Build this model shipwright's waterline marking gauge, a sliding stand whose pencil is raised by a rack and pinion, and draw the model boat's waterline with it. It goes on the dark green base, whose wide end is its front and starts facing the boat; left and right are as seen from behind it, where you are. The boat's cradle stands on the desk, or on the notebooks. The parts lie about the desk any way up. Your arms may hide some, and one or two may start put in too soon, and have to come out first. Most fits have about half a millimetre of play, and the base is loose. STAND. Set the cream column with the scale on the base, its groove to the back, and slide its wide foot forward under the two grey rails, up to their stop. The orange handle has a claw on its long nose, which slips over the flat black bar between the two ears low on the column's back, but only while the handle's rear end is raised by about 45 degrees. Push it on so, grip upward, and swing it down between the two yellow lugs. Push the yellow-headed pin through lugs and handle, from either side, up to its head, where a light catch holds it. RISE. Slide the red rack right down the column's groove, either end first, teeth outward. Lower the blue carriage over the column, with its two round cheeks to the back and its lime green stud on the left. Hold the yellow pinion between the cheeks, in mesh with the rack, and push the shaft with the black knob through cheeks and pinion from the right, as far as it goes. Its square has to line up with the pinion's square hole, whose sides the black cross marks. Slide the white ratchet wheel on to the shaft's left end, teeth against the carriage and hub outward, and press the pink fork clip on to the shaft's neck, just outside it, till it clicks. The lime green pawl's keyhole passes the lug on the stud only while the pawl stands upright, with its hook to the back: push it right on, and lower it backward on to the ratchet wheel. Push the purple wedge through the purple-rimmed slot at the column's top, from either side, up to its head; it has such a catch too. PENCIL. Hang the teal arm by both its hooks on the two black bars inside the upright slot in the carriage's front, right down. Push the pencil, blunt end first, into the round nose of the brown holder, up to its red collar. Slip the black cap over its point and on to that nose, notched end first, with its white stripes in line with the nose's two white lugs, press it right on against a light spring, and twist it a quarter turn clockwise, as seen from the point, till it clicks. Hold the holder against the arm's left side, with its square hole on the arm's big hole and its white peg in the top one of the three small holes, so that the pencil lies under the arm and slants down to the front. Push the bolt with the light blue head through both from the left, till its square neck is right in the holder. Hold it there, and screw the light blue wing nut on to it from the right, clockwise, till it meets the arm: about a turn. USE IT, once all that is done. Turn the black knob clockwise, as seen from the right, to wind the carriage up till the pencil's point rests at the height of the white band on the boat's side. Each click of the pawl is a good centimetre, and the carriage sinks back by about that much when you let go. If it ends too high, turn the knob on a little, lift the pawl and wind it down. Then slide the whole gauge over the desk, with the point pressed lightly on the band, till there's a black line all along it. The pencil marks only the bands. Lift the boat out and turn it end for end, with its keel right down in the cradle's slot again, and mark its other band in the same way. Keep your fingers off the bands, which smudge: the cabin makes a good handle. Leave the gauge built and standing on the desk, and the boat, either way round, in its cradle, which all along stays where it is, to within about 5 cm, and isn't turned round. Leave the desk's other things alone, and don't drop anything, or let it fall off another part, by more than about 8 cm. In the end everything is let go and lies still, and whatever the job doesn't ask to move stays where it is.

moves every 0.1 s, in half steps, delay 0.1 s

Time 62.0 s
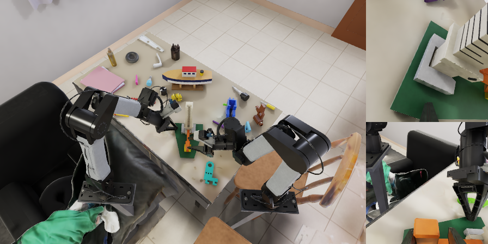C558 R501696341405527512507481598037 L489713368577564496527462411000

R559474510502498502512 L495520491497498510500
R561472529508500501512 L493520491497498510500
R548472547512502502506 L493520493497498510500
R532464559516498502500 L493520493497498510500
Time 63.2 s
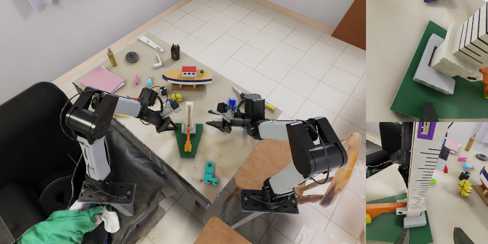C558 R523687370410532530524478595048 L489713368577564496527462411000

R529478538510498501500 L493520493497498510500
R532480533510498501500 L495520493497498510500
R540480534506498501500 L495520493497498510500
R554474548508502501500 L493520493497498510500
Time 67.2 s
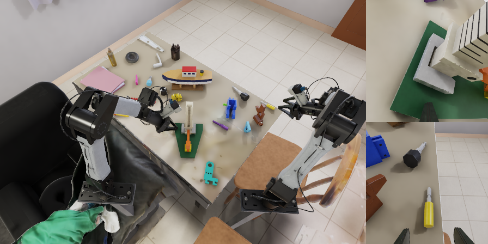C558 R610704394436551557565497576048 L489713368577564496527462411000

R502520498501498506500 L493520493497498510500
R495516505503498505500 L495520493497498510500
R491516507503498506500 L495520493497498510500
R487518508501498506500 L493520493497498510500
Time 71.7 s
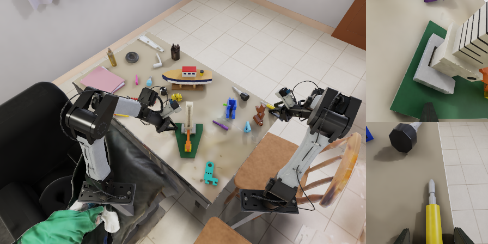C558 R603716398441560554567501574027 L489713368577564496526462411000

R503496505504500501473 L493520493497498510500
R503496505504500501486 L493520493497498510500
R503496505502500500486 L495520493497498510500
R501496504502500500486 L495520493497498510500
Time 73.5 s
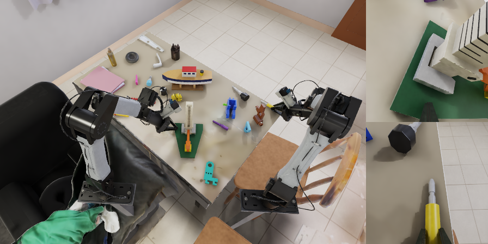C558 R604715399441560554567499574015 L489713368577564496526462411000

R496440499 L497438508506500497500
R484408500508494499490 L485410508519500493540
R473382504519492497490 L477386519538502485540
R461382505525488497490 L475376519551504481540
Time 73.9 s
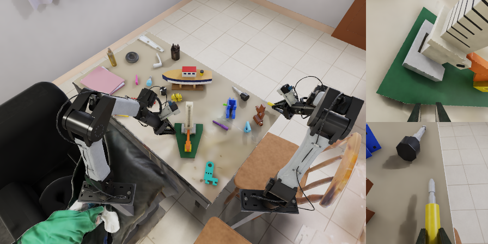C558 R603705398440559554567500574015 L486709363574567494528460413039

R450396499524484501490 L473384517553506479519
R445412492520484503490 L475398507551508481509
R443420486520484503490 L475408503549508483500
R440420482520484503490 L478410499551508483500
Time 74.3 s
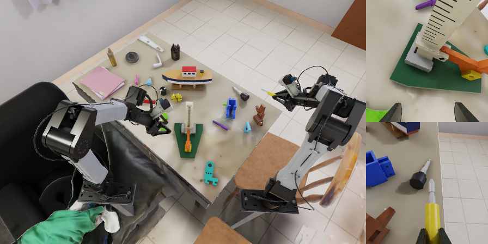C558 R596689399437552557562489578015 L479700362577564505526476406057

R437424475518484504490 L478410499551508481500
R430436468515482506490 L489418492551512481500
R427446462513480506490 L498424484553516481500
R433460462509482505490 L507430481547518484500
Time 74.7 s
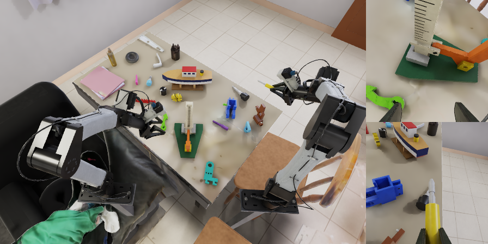C558 R587676397431545557555480581015 L475696358579560513522492403057

R428488464505482505490 L528442470541524483500
R420514463499482504490 L550454460537530483500
R424528463495484503490 L554462457530530484500
R427538462492486503490 L554466459527526483500
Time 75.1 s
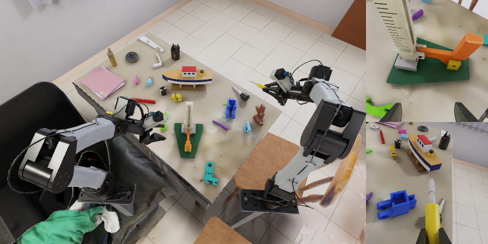C558 R576675393425542552547478585015 L479696350582557510510503401057

R431544460490486503490 L556466461525526483500
R425552455486486502490 L558470458522524485500
R428554452486486500490 L556472473518518484500
R430554448486488500490 L552476487514510486500
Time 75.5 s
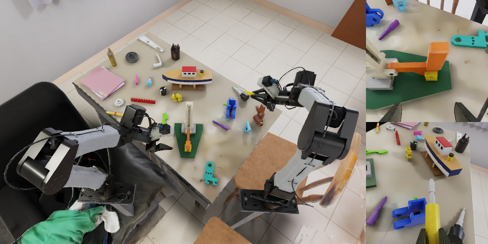C558 R564681388421542544539480590015 L487698342585553503496513401057

R433554446486488498490 L551482495508506489500
R455542459486494498490 L538476501505502491500
R458542456486494496490 L525468510506498489500
R455546449486494496490 L516460514508498487500
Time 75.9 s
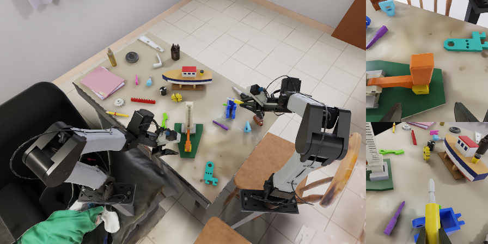C558 R556686383418543537533483593015 L492701340585553502494513401057

R442554437484490496490 L514458512508500489500
R460544452486494496490 L514458512508500489500
R464544451486494496490 L516456512508500487500
R461546444487492494490 L516456512508502487500
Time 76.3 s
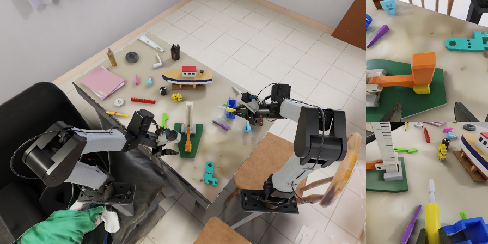C558 R548692376416545531527486595015 L492701340585553502495513401057

R449554428485488494490 L513462510508502489500
R465542447487492494490 L511468508505502491500
R471540444489494494490 L511474506505502493500
R468542437489492494490 L507482505
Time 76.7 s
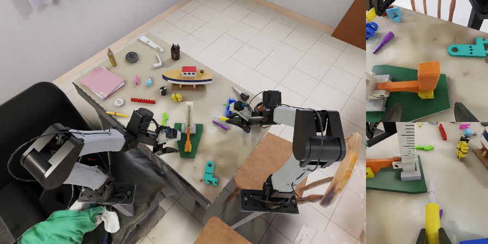C558 R541697369415547524521489597015 L493697341587550504495516401057

R459552420485490494490 L504492501
R472542440487494494490
R478540438487494494490
R477542432489492492490
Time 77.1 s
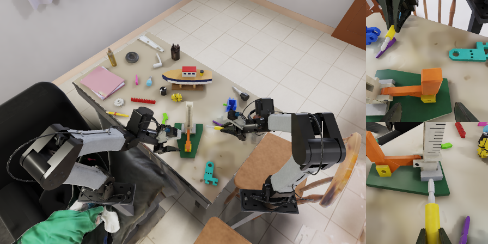C558 R535702360414548517514492599015 L494696341587549504495516401057

R471548417487488492490
R480540437487494492490
R483536445489496492490
R485532447491496493490
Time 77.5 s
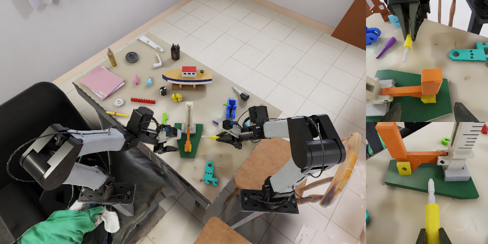C558 R531706351414549510508494599015 L494696341587548504495517402057

R484534443489496492490
R487532450489496492490
R493526461489498492490
R492522469491500493490
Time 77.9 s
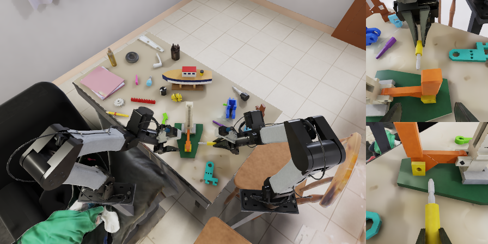C558 R527709345414551505504496600015 L494696341587548504495517402057

R489520474493502495490
R487518476491502495490
R489520476489504492490
R489520476491504493490
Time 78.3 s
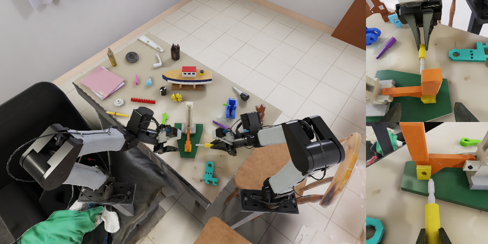C558 R524709344414550505503495600015 L494696341587548504495517402057

R491520477491504493490
R495520477489504492490
R500520482491504493490
R506518485493504493490
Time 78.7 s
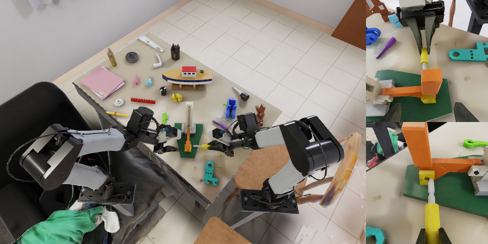C558 R522709344414551504503496600015 L494696341587548504495517402057

R508518483493504495490
R506518483493502495490
R506518483493502495490
R506514487495502495490
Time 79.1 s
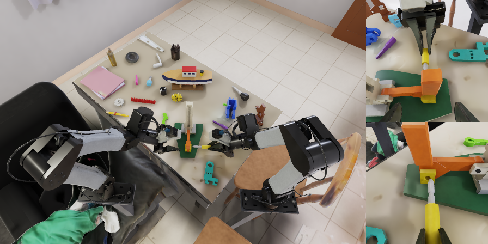C558 R522710343414551504503498600015 L494696341587548504495517402057

R503510490
R503506494
hold
hold
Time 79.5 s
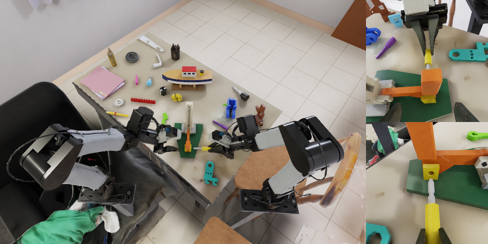C558 R523712342415553504504499600015 L494696341587548504495517402057

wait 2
L514510500
L528518500502498500500
L523528497497496504500
L516538498493492509500
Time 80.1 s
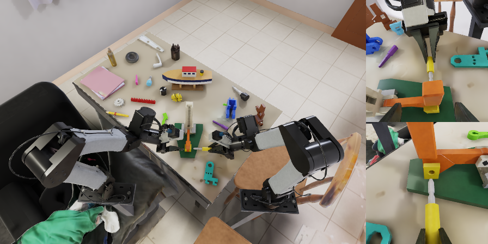C558 R523712342415553504504499600015 L498695341589545504493522403057

L512536502493492507500
L512538502491492507500
L506534503491492509500
L504532501491494509500
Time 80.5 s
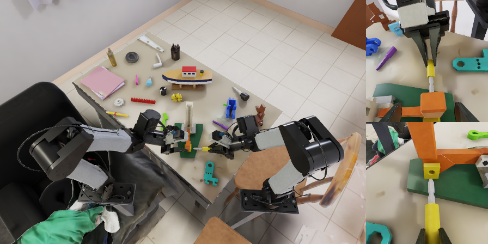C558 R523712342415553504504499600015 L501697341589546505494521402057

L506528503493494507500
L510526503495494505500
L512524504495494505500
L509524505493496505500
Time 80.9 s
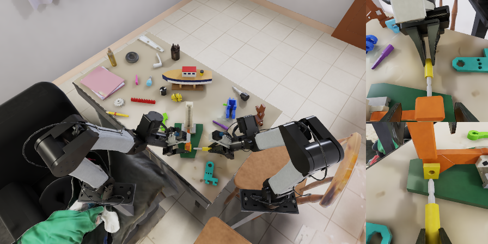C558 R523712342415553504504499600015 L503699341588547505495521402057

L505520507493496505500
L503514508495496503500
L503508508
L503510506
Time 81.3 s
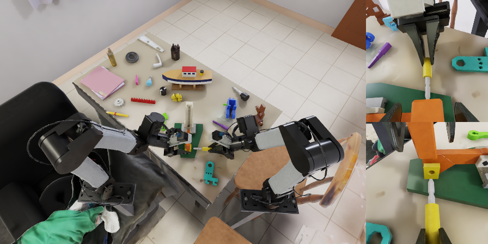C558 R523712342415553504504499600015 L503700341588547505495520402057

L501510506497496504500
L501510506497496504500
L501508506
L500506502
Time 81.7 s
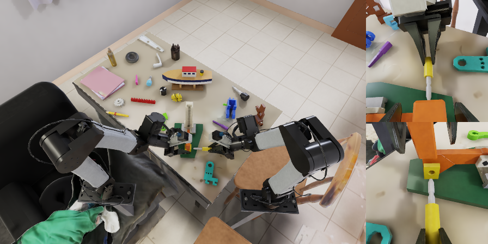C558 R523712342415553504504499600015 L504701341587548506496519402057

hold
hold
L500500500500500500460
L500500500500500500460
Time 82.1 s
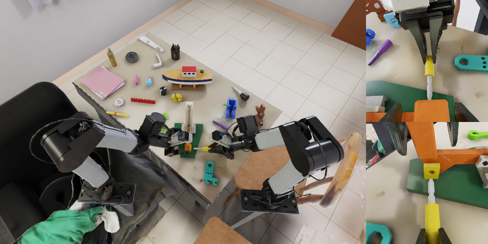C558 R523712342415553504504499600015 L504702342587549506496519402036

L500500500500500500464
L500500500500500500477
L500500500500500500477
L500500500500500500477
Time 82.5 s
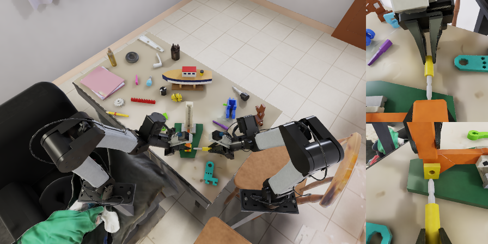C558 R523712342415553504504499600015 L504702341587549506496519402023

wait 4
R494500501
R487498504500498502490
R485498504
R489500505
R491500505
R493502505
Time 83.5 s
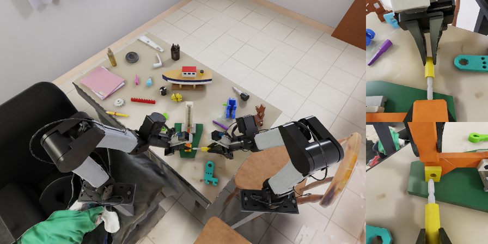C558 R522711341415552503503499600015 L504702341587549506496519402023

R493502505
R493502505
R495502505
R497500506
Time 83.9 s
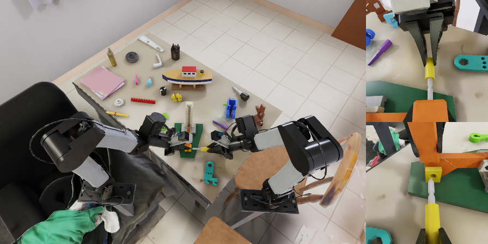C558 R522712341415552503503500600015 L504702341587549506496519402023

R497498508
R497498506
R497498504
hold
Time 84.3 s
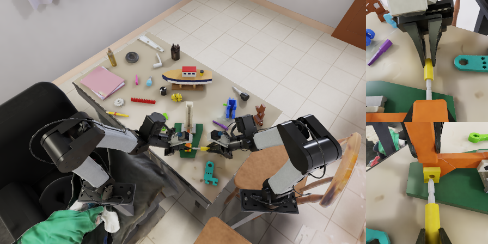C558 R521712342415552503503500600015 L504702341587549506496519402023

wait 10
R498500502
R494500503
R494500503
R492502501
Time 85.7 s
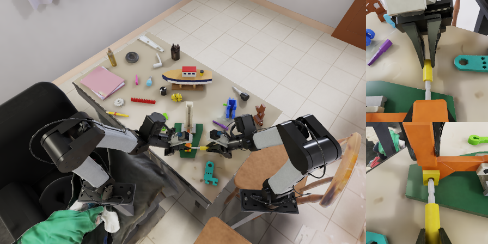C558 R520711342414552503503499600015 L504702341587549506496519402023

R492504501
R490504503
R488504500
R492502501
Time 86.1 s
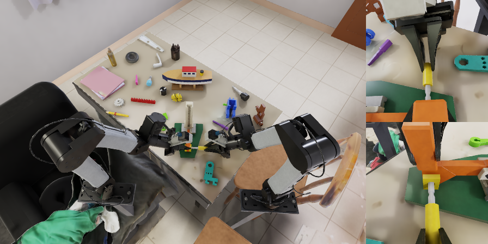C558 R518711342414552503502499600015 L504702341587549506496519402023

R498502502
hold
hold
hold
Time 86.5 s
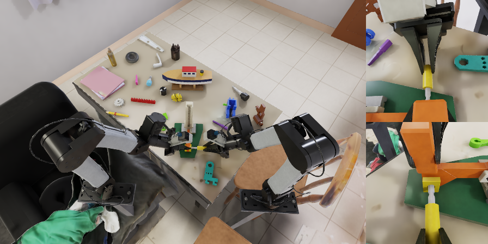C558 R518711342415552503503499600015 L504702341587549506496519402023

hold
R488496502502500500506
R478492501504498503500
R473488502504496503500
R480486501
R480488501
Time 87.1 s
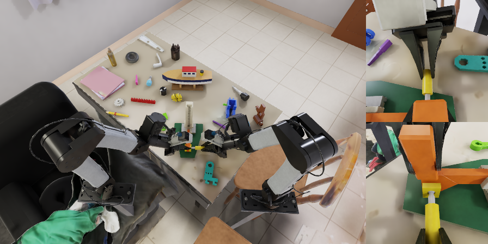C558 R515711343415553503502498600015 L504702341587549506496518402023

R479488503
R477488503
R480488501
R479488503
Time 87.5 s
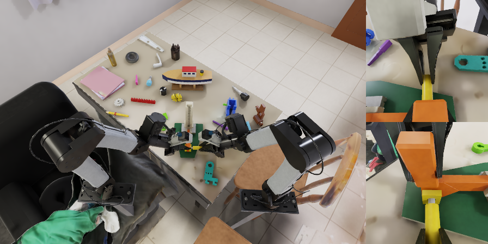C558 R512711343415553503502498600015 L504702341587549506496518402023

R477488503502498502500
R482488501
R488486502
R488488502
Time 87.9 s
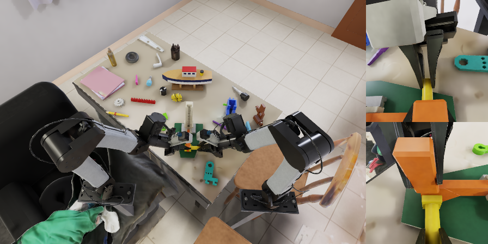C558 R511711343415553503502499600015 L504702341587549506496518402023

R488488502
R488488502
R488488502
R488488502
R488488502
R488488502
R488488502
R488488502
R488488502
R488488502
R488488502
R494494501502498502514 L500500500500500500514
R500500500500500500500 L500500500500500500514
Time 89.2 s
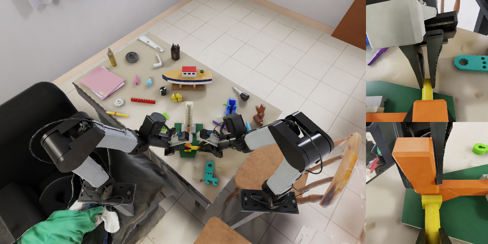C558 R511711343415553502502499600020 L504702341587549506496518402024

R504502501500500500494 L500500500500500500512
R504504499498500500487
R504504499498500500507 L475488505
R504504499498500500513 L449478507498498500500
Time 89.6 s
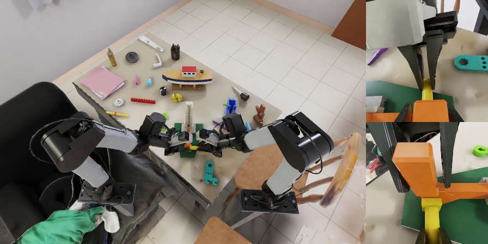C558 R511711343415553502502499600022 L503703341586550506497517401036

R504502499500500500507 L429472516496496497507
R504502499 L423474518493498493507
R504502499 L438490508493502493500
R518494499498500500500 L441498504487502490500
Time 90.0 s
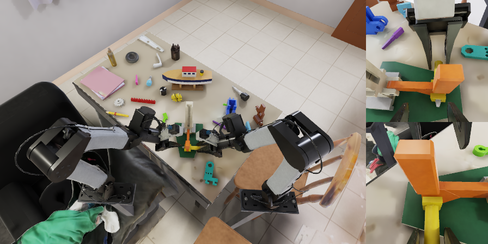C558 R511711343415553502502499600028 L491699347585551510504512401042

R533486498498502498500 L435500503482500485500
R538476505 L430502507480498485500
R541456510511500506500 L431496505479498479500
R546452506511498506500 L431492505477496475500
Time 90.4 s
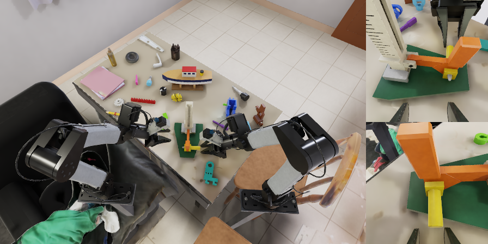C558 R517711341417556500504506600028 L480700352587548511512501401042

R537456507515496506500 L447488501483498475500
R517462510519494507500 L459480519491498481500
R503474510517494506500 L462474539494496485500
R499480508511496506500 L472476539500496488500
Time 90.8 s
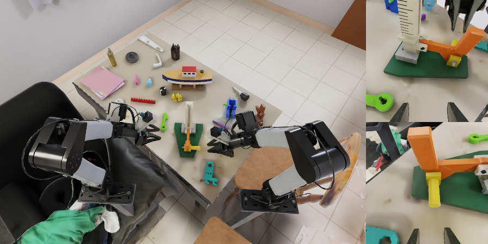C558 R522707341416555501503504600028 L470700356589544512519487403042

R501484508510500503500 L485480550506500501500
R501484510508500503500 L494490558504504513500
R501484508508500503500 L495492568507502519500
R501488508506500503500 L492500576512502528500
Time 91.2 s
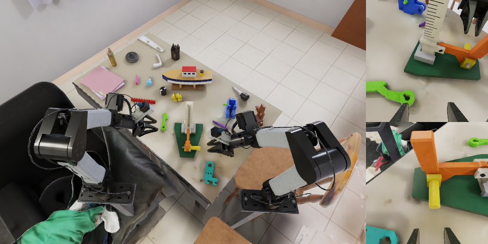C558 R522706342416554501503502600028 L468697366587547513521488403042

R499492504 L489506579509502534500
R500496502 L490508571510504532500
L490508571511506538500
L488510573508508542500
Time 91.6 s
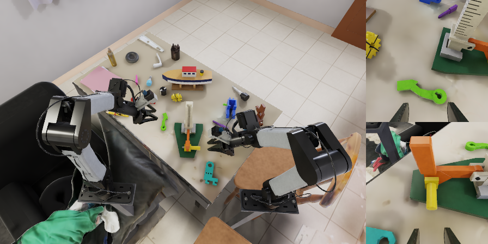C558 R522705342415553502503500600028 L467698378578561513522492403042

L490508559509508534500
L486510559511508536500
L482510558506510541500
L479508568508514547500
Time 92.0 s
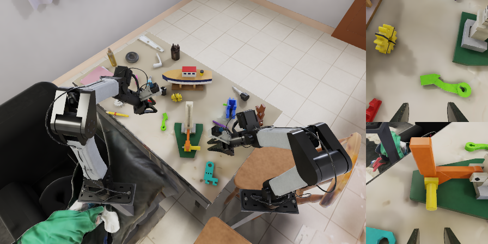C558 R522705342415553502503500600028 L465698389565575511519498402042

L474508569509516550500
L471508563507520551500
L470506556507522551500
L467506550507524551500
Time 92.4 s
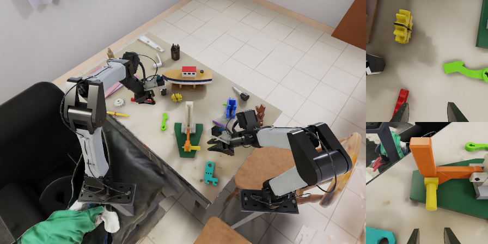C558 R522705342415553502503500600028 L462698399545589506511502401042

L466504544505524551500
L462502539503524551500
L463500535503526551500
L462504529502526547500
